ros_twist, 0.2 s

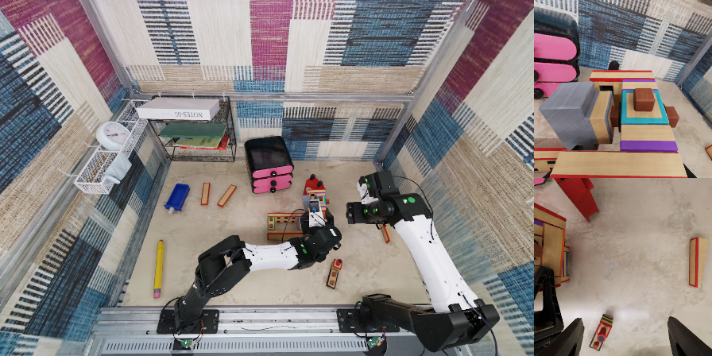R 279 -275 232, 42 0 -91, 0 -100 1, 75. L 323 -149 177, 95 -20 -23, -13 -95 27, 63. Camera -105 47 911, 63 -1 -78, -1 -100 1

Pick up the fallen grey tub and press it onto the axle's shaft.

right_twist: {linear: {x: 0.000, y: 0.000, z: 0.000}, angular: {x: 0.00, y: 0.00, z: 0.00}}
right_gripper: {position: 0.074}
left_twist: {linear: {x: 0.000, y: 0.000, z: 0.000}, angular: {x: 0.00, y: 0.00, z: 0.00}}
left_gripper: {position: 0.022}
